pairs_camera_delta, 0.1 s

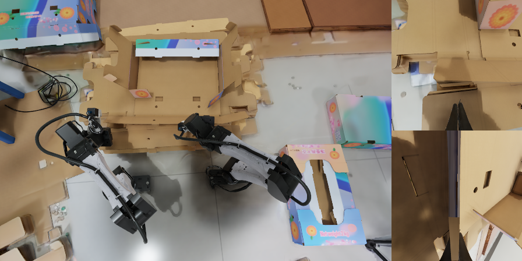R 44 -42 967, 2 -42 91, 1 -91 -42, 3. L -357 -3 890, 7 -38 92, 100 -2 -8, 0. Camera 1017, 3 -36 -93

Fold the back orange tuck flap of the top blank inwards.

R: position x=+0 y=+0 z=+0 rotation rx=+0.0 ry=+0.0 rz=+0.1 grip=-3 | L: position x=+4 y=-6 z=+50 rotation rx=+0.2 ry=+1.8 rz=+3.7
